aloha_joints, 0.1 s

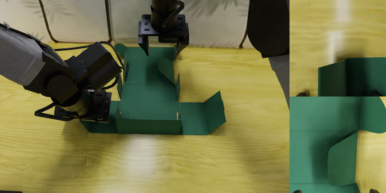R joints 37 132 119 -69 7 34, 397 -39 87, 17 -2 -99, 2 -100 2, 72. L joints -49 91 38 -18 -22 -45, 245 135 17, 48 3 -87, 0 -100 -4, 71. Camera -148 -21 514, 67 3 -75, 5 -100 0
[-0.861, 1.594, 0.672, -0.320, -0.388, -0.784, 0.77, 0.638, 2.303, 2.078, -1.206, 0.130, 0.602, 0.78]

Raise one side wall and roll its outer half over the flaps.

[-0.862, 1.600, 0.670, -0.337, -0.380, -0.780, 0.78, 0.621, 2.407, 2.049, -1.136, 0.165, 0.589, 0.78]
